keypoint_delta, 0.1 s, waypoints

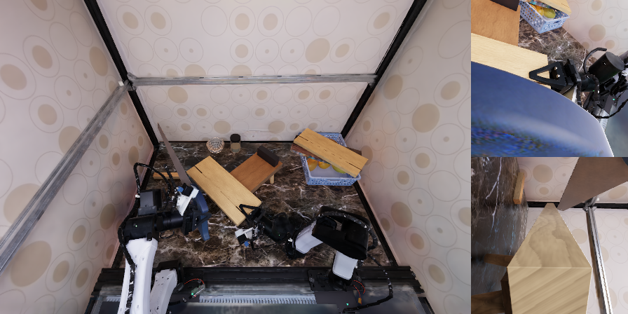R 24 752 357, -78 0 63, -1 -100 -1, 19. L -109 637 285, 84 41 36, 53 -45 -72, 28. Camera 891, -1 76 65, 100 1 0

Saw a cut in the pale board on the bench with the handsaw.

R500504500500481500501518500 L523456491477509547504484503
